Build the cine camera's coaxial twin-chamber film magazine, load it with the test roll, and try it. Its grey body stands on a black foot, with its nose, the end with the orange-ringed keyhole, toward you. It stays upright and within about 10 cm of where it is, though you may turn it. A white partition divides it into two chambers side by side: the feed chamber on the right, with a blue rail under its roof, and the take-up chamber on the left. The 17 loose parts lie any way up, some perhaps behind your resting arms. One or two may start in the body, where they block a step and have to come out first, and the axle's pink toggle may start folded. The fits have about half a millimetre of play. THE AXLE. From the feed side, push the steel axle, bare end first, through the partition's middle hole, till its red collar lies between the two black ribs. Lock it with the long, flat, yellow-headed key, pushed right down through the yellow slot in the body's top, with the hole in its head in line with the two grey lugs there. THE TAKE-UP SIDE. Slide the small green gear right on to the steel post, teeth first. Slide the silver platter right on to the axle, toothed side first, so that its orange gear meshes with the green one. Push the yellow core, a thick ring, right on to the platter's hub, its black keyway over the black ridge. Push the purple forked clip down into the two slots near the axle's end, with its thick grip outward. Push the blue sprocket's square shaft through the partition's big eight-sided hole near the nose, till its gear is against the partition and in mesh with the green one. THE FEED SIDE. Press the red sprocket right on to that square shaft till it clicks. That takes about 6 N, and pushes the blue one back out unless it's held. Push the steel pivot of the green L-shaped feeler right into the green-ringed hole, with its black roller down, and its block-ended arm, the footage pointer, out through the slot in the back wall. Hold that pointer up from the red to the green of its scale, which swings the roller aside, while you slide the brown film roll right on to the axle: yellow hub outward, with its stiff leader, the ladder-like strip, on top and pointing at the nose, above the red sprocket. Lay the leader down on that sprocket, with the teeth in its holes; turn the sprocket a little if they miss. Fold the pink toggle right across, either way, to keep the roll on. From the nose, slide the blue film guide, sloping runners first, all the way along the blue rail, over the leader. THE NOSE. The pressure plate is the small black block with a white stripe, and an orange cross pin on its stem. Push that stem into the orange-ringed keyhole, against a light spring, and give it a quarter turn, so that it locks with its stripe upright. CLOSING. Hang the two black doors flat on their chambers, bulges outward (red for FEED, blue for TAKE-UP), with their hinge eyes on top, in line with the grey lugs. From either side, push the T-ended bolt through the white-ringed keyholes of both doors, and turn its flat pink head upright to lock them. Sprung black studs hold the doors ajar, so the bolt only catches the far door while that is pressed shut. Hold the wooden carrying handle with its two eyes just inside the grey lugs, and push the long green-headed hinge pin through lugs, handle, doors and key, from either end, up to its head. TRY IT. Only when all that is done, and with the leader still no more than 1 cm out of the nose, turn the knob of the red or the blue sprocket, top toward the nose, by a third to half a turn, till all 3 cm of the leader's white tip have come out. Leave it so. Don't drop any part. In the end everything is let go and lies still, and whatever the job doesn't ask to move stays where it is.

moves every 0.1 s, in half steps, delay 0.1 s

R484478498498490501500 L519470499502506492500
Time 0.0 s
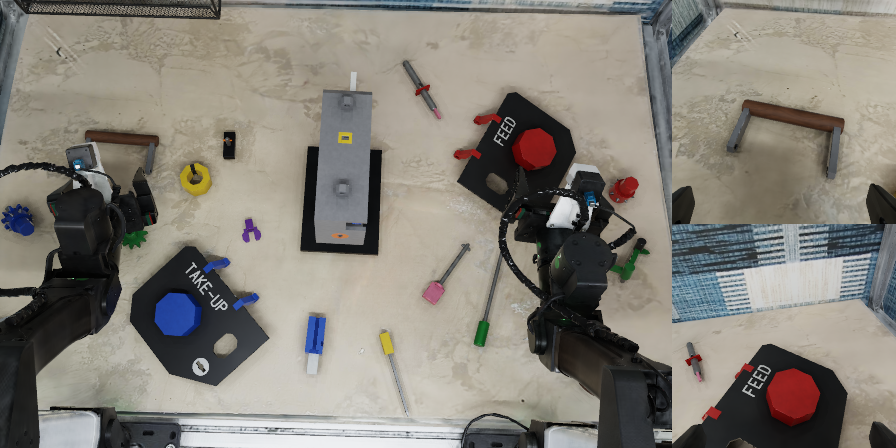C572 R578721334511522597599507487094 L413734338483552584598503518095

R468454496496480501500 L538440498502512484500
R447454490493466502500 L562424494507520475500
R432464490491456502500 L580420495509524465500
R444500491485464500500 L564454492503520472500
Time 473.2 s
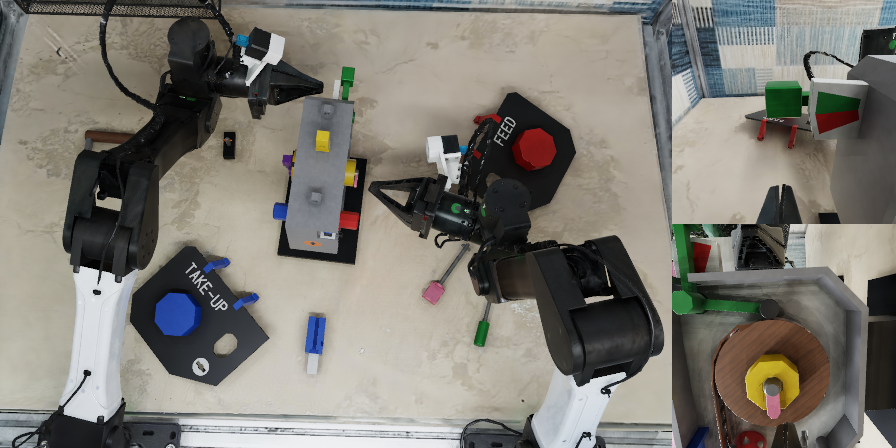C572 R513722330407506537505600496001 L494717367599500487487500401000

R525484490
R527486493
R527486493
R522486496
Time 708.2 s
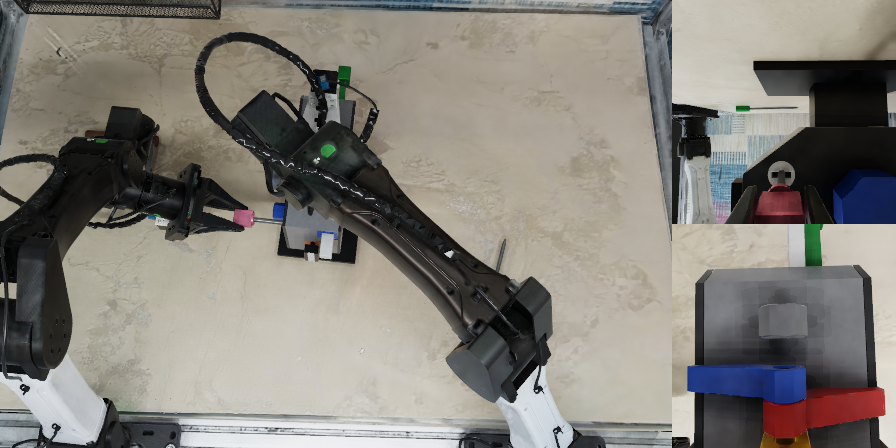C572 R495706334506587549599499488076 L466728320586550489512501599024

L510498503
L508498502
L508498502
L505498503
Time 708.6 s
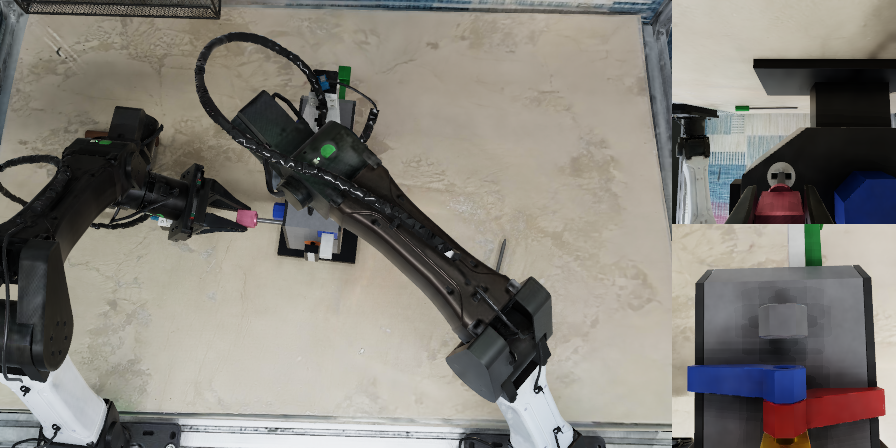C572 R495706334506587549599499488076 L467728320586550489511501599024

L505498503
L503498503
hold
L513498499
L523500498
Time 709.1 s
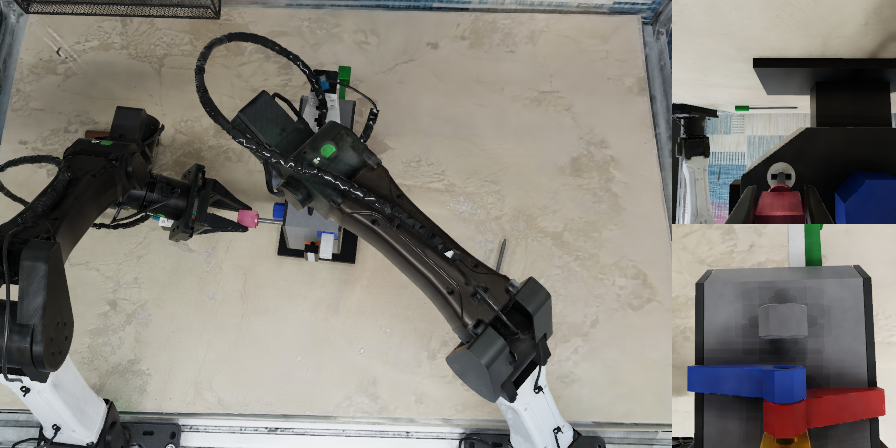C572 R495706334506587549599499488076 L467728320586550489511502599024

L533500499
L540500498
L542498499502502499500
L535498499
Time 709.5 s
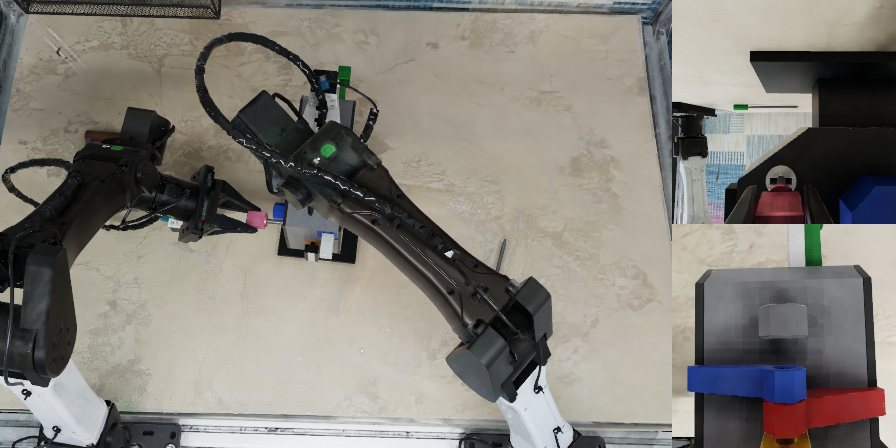C572 R495706334506587549599499488076 L472728320586549489511502599024

L527498499
L516500500
L508500502
L510500501
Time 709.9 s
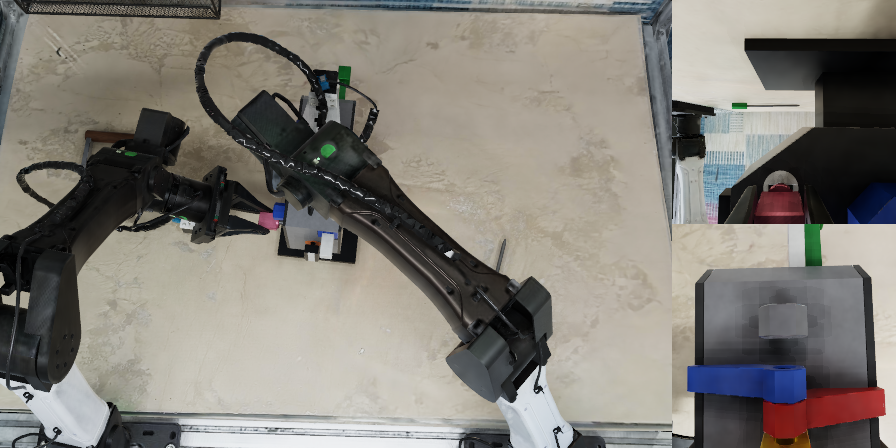C572 R495706334506587549599499488076 L475728319586549489512502599024

L515500500
L514500502
L516500500
L516500500
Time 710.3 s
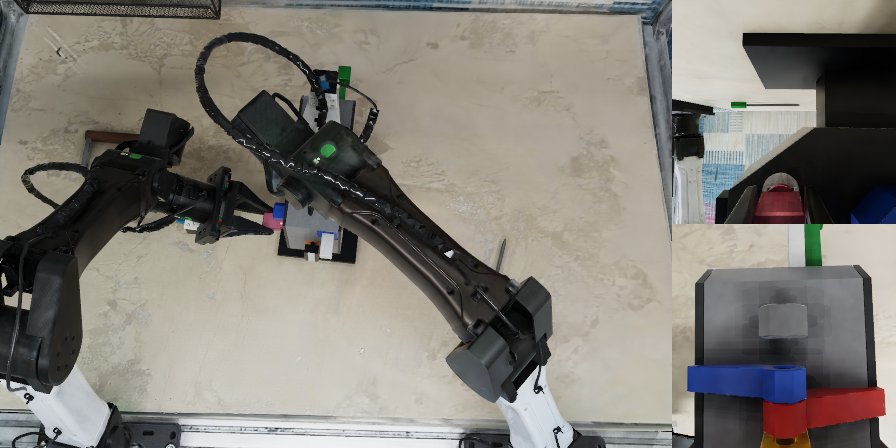C572 R495706334506587549599499488076 L477728319587549489511502599024

L514500502
L508500502
L504500501
hold
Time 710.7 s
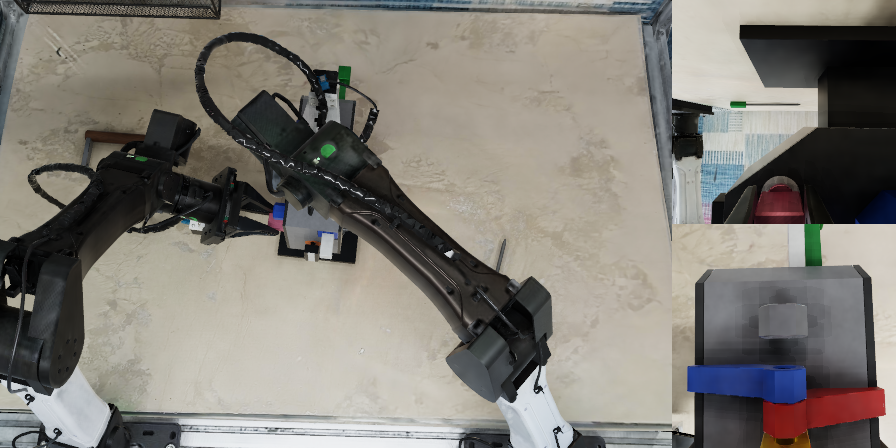C572 R495706334506587549599499488076 L478728319587549489512502599024

hold
hold
L501500502504500501490
L504498501
